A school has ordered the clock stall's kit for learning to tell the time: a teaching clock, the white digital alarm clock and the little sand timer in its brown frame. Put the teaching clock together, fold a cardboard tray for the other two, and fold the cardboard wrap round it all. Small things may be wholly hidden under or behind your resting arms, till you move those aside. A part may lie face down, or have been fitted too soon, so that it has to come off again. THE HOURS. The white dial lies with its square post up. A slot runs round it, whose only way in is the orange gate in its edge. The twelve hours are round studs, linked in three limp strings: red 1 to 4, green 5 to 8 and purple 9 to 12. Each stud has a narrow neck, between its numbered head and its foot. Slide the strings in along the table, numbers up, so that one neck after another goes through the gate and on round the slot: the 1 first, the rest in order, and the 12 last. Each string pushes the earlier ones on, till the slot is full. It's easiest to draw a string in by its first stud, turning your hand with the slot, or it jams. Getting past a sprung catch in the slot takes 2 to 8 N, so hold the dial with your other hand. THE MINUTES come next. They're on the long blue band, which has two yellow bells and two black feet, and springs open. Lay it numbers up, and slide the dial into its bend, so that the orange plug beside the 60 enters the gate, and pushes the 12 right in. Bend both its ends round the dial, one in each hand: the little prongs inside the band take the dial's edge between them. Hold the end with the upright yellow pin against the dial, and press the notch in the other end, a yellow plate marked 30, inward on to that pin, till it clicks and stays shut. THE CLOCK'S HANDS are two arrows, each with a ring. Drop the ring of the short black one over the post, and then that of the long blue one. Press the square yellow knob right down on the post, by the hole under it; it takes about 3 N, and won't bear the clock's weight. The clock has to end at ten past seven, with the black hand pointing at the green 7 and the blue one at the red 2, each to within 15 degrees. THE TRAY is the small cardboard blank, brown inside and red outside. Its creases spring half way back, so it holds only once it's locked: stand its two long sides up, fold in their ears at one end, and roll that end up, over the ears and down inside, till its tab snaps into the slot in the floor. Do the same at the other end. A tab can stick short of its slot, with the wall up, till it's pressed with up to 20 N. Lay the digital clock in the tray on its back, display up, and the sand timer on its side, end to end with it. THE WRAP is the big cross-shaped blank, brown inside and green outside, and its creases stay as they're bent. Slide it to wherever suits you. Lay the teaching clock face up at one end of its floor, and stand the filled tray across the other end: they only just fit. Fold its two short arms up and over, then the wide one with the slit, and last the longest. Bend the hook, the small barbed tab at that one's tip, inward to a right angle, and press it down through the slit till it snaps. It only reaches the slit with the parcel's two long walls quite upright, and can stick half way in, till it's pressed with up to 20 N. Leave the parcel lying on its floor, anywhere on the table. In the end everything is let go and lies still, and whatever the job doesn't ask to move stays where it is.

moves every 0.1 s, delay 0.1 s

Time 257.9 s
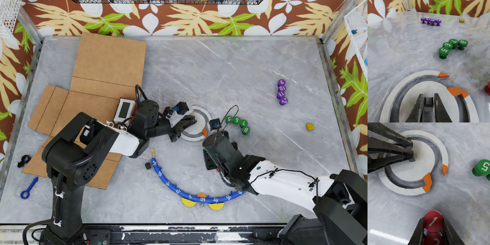C566 R522708322483577561596500527024 L508707343587533536538501408010

R499504513
R497504511496498499490
R496505511494498499490
R495504509493498499490
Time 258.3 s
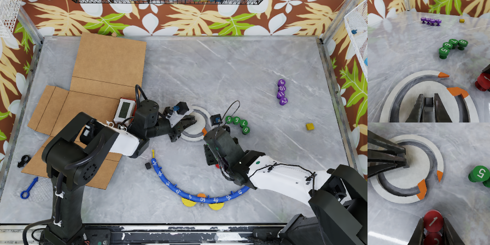C566 R522708326484578561597500526024 L508707343587533536538501408010

R495505507492497498490
R496507505491497498490
R497509504491497497490
R498509501493498498490
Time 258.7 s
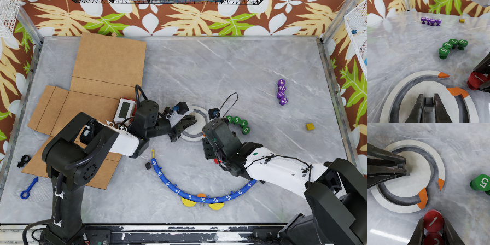C566 R521708329484580558597501526024 L508707343587533536538501408010

R498508499494498498490
R499507498495498499490
R498506499496498499490
R498505500497498499490
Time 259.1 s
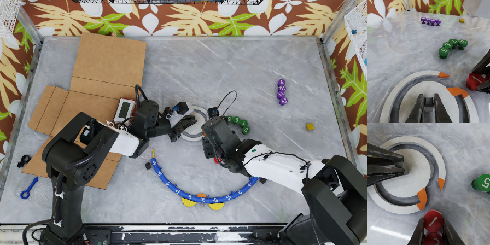C566 R521709329484582556596500527024 L508707343587533536538501408010

R498505500497498499490
R498504500497499499490
R499502500
hold
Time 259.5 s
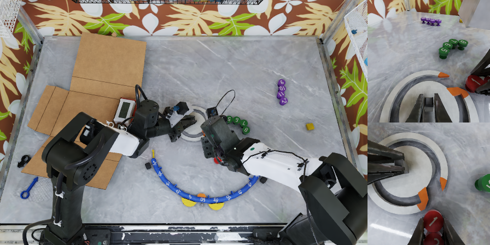C566 R521710329484583553596500528024 L508707343587533536538501408010

hold
hold
hold
hold
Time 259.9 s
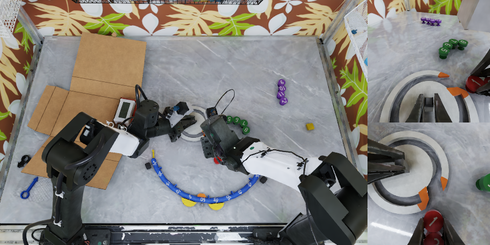C566 R521710329485584553596500528024 L508707343587533536538501408010

R500500505499501500490
R500501509498502499490
R498501514
R497501515
R497501514
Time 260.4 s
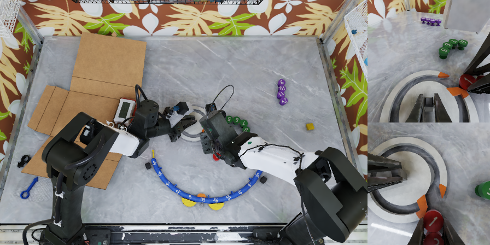C566 R520710334486584552597500526024 L508707343587533536538501408010

R496501514500500500490
R496501515
R495501515501499500490
R496501516501502500490
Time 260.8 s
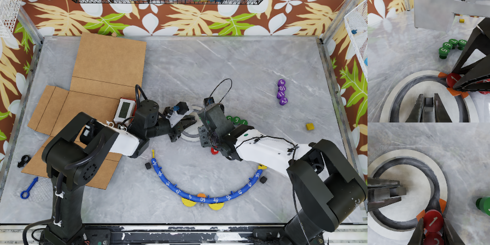C566 R519710338486584552597500525025 L508707343587533536538501408010

R497501516501506501490
R499501516501512501490
R502501516501518500490
R500501517502517500490
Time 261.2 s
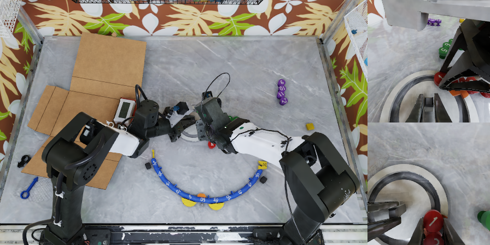C566 R518710343490584554598500518025 L508707343587533536538501408010

R499501518502514501490
R497501516503508501490
R495501515503504501490
R494501511503497501490
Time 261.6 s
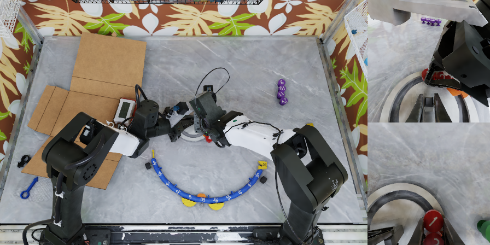C566 R517710349495583556600499509025 L508707343587533536538501408010

R493501510504491501490
R490501510504486502490 L502499501
R489501511505483502490 L503500501
R490501510505483503490 L506499503
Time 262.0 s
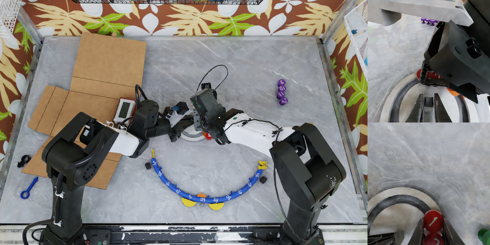C566 R516710351489582556598499520025 L508707344587533536538501408010

R492501509505484503490 L509499503
R495502509506486503490 L512499504
R498502507506488503490 L515499504
R500502506506489503490 L516499503
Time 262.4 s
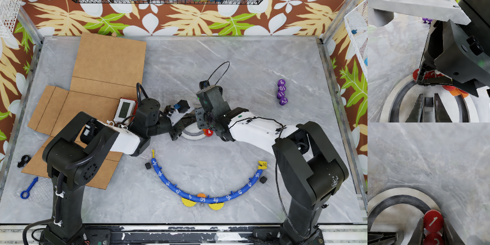C566 R517710354482580557595499531025 L509707346586534537539501408010

R501502505505489503490 L516499501
R501501504505488503490 L514499499
R500501502504487502490 L512499498
R497501502504483502490 L510500497
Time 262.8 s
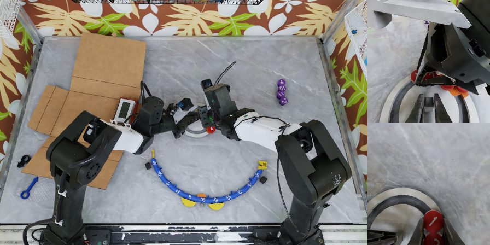C566 R518710356475578558592500540025 L511707347586534538540502408010

R495501502504479501490 L509500496
R493501501504478501490 L509499496
R490501502504477502490 L509499495
R488501502504478502490 L509499495
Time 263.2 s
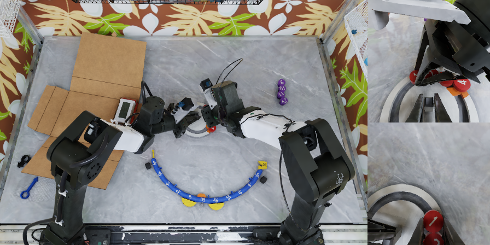C566 R518710356465577553583500555025 L511707347586534538540502408010

R486501503503477502490 L508500495
R485501501503477502490 L506499496
R485502499502477501490 L503499498
R485501498502477502490 L501499498
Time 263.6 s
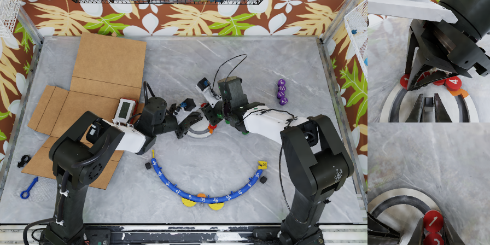C566 R516709358454576547571499570025 L513707346586534538539501408011

R485501498501477502490 L501499498
R485501496500477502490 L501499498
R485501495500477502490 L501499498
R485501495501477502490 L501499498
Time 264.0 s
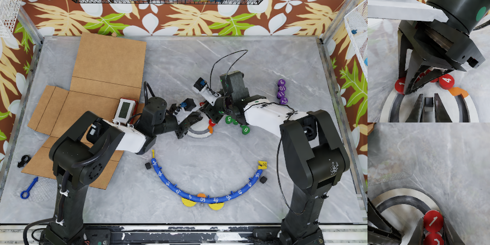C566 R514710359446576537556499583025 L513707346586533537539501408011

R485501494501476502490
R487501494500475502490
R490501493500474502490
R492501493500480502490
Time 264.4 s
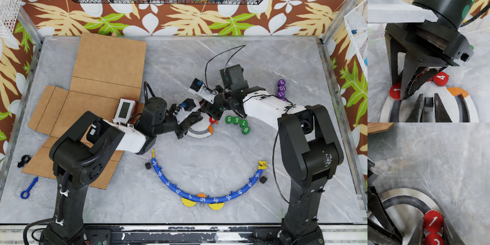C566 R511710359440576524537500593025 L513707346587533537539501408011

R494501493501487502490
R495501494500492502490
R495501495500495503490
R495501496499496502490 L499499502
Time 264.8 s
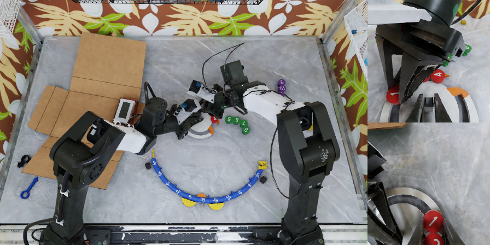C566 R511710358438576519528499596024 L513707345587533536538501407011

R495501497499497503490 L498500502
R496501498499498502490 L498500502
R497501498 L498500503
R498501498 L498499503
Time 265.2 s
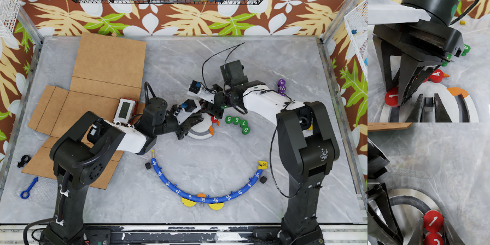C566 R510709357437575518527499596024 L514707345587533535537501407011

R498501498 L498500502
R499501499 L498500502
L498500502
L498500502
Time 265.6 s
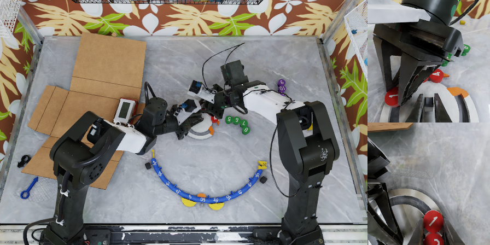C566 R510709357436575518526500596024 L514707345587533535537501407011

L498500502
L498500502
L499500502
R501499500 L499500502
R501499500500500500516 L499500502
R501499500500500500516 L499500502
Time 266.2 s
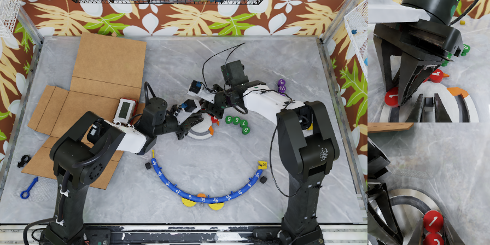C566 R510710357436575517526500597032 L514707345587533535537501407011

R500499500500500500514 L499499502
L499500502
R501497500 L499500502
R501497500
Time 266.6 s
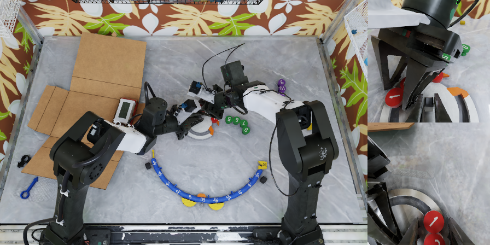C566 R510710357436575517526500597039 L514707345587533536537501407011

R501497500
R501497500
R501497500
R500497500
R500489500
R501482500
R501472500
R501463501
R500460501
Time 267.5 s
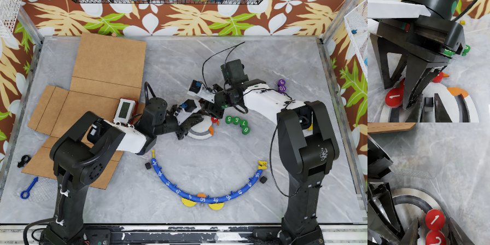C566 R510707357436575516526502597039 L514707345587533536537501407011

R501462501
R515476493500499497500
R530489486499497494500
R540497481499496492500
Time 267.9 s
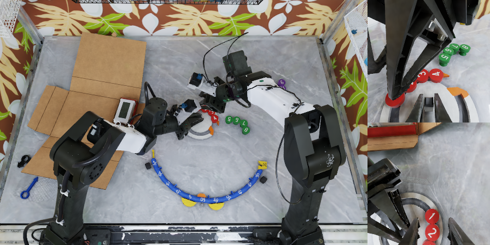C566 R512698357436575516524500597039 L514707345587533536537501407011

R534500484499497493500
R534503481498495493506 L498499499
R536504480498494492506 L495499498
R541505476498493491500 L493500497
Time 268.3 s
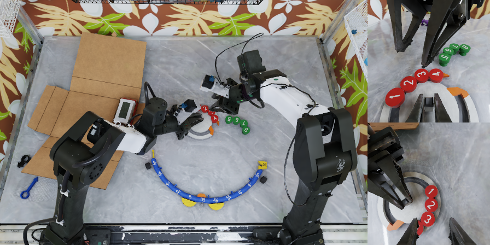C566 R522699353440579513521500598045 L513707345587533536538501407011

R534502480499495492500 L494500496
R531502481499495492500 L493500496
R526502482499494493500 L492500496
R526503481498494493500 L492501496
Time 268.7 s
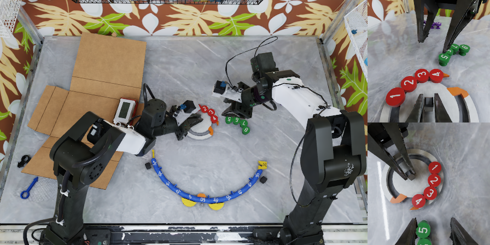C566 R532700350444582510517499599045 L513707345588532537538502408011

R525503482498495494500 L491501496
R523502484498496494500 L491501496
R518501485498497495500 L491501496
R515500486498497496500 L491501496497500502490
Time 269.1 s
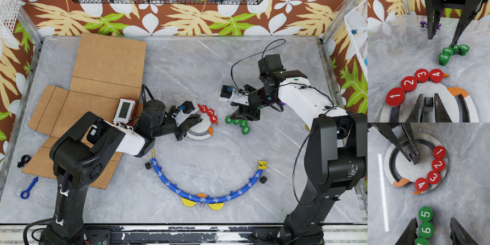C566 R538701348447584508513499599045 L512707345588531537538502408010

R514500487498498496500 L492501496497500502490
R511500488498499497500 L489501495497501502490
R508500489499499497500 L487502494498501502490
R505500490499499497500 L486501494498501502490
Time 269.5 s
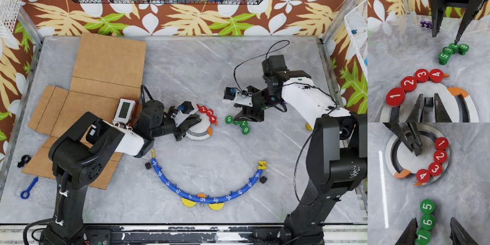C566 R540701347448585507512499599045 L511707344588531537538502408010

R505499491 L489501494498501502490
R505499492 L492501495498501502490
R504499492 L494501496498501502490
R504499493 L494501496498501502490
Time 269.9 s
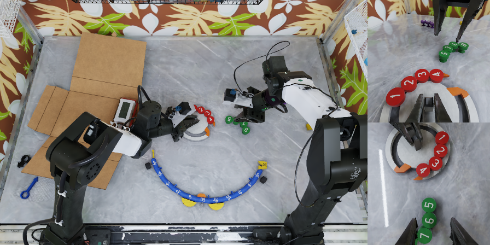C566 R541701346449586507511498599045 L510707344588531537538502408010

R503500496 L494501496498501502490
R502501497 L495501496498501502490
R501501499 L498501497
L499500498
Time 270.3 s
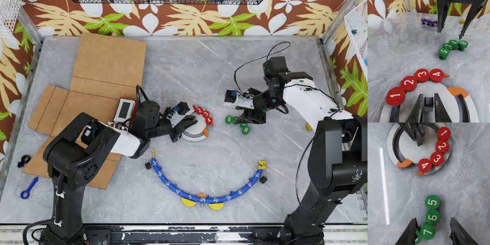C566 R541701345450586506511499599045 L508707343587533537538501408010

hold
hold
hold
hold
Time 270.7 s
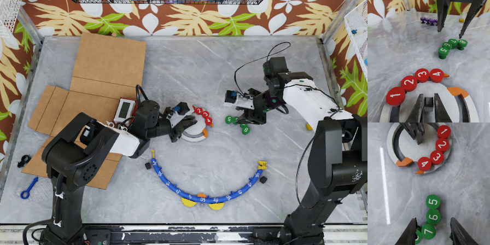C566 R542701345450586506511499599045 L508707343587533536538501407010

R493513502500499501496
R487527503
R488527502
R489527502
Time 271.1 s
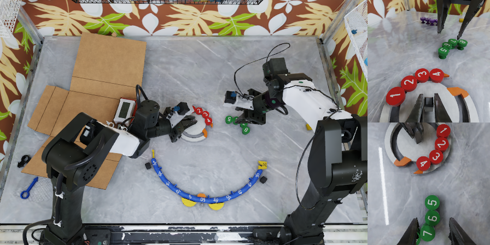C566 R541704345450586507511498599041 L508707343587533536538501407010

R490523503
R491519503
R492518502
R493515501
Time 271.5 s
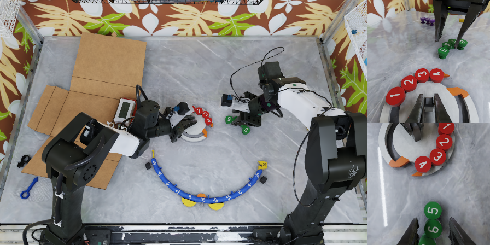C566 R539707345450586507510498599041 L508707343587533536538501407010

R495514500
R495513499497500500494
R495513498497500500494
R496513498497500500500
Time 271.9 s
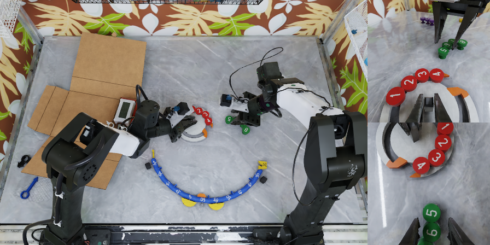C566 R539707346449586508511497599036 L508707343587533536538501407010

R496512498497500500500
R497510498
R498506499
R499502500499500500464
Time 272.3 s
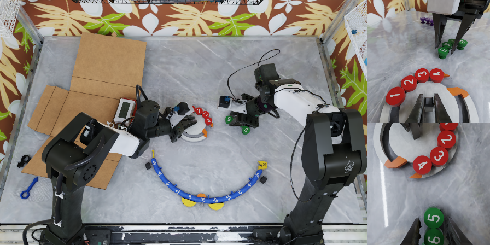C566 R538710345450586506511500599036 L508707343587533536538501407010

R499501500500500500464
R500500500500500500476
R500500500500500500476
R500500499500500500476
R500495499
R500490499
R500482499
R500473501
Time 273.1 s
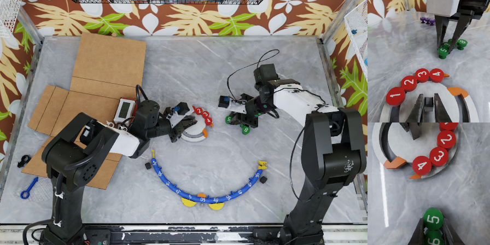C566 R538710345450586505511501599024 L508707343587533536538501407010

R498471498501507499490
R495472497502515497490
R494475493503521496490
R494479494504525496490
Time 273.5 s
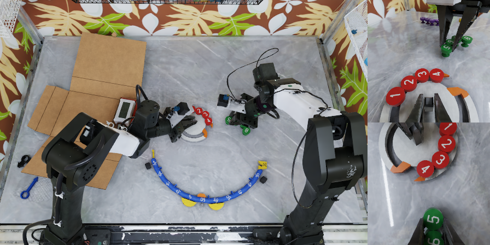C566 R536706341453588508522503597024 L508707343587533536538501407010

R496482498505527497490
R497482502506529498490
R497482504507530499490
R497481505508530500490
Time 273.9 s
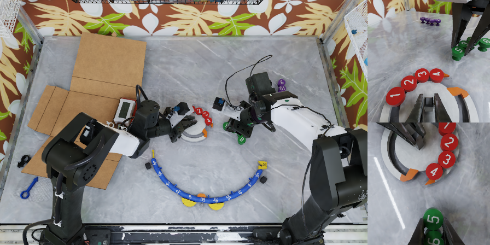C566 R534705336460590517543503590024 L508707343587533536538501407010

R496481505509530501490
R496481505510530502490
R496481505510530503490
R496481506511531504490
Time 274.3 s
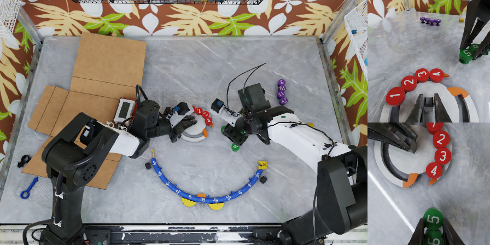C566 R532704332467590528564500577024 L508707343587533536538501407010

R496482507512531505490
R496482507513531506490
R496482507514531507490
R496482508514531508490
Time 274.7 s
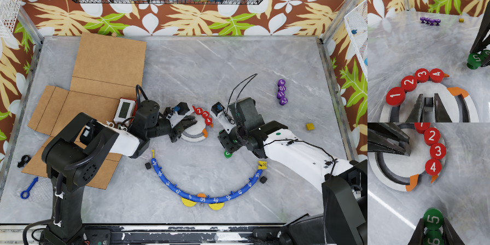C566 R530705328475588541583498555024 L508707343587533536538501407010

R496482508515530509490
R496482509516530510490
R494484506515524508490
R493485505513517507490
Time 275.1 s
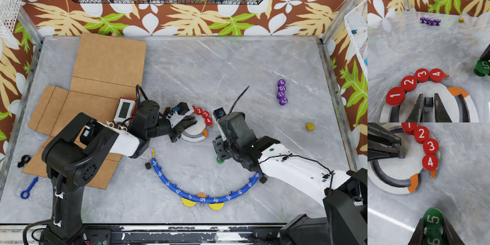C566 R528706324482585549593498538024 L508707343587533536538501407010

R493485505511512506490
R494484506510509506490
R494484506510507505490
R494484506510505505490
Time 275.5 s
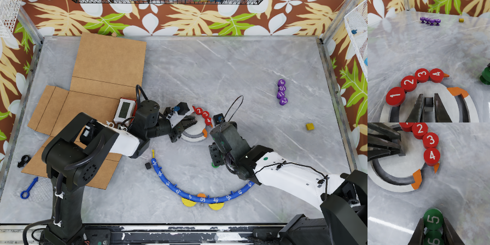C566 R526708321484583553595499531024 L508707343587533536538501407010

R495484507509505504490
R495484507509504504490
R494484506509504504490
R495485507509504504490
